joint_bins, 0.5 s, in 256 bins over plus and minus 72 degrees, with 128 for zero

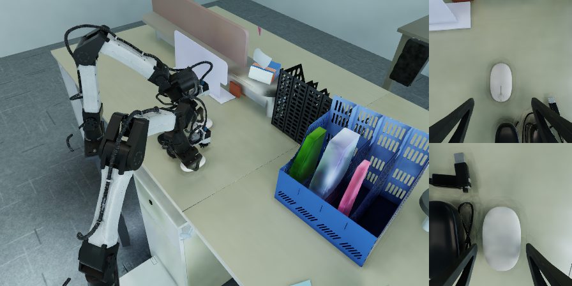R joints 51 130 101 -46 9 30, 327 60 34, 27 10 -96, 36 -93 0, 77. L joints -12 98 61 -24 -14 -25, 401 269 83, 50 15 -85, 29 -96 0, 93. Camera 159 -808 911, 21 71 -67, 96 -29 0

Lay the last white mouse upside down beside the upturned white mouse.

128 120 130 117 128 129 209 130 138 124 142 129 130 255
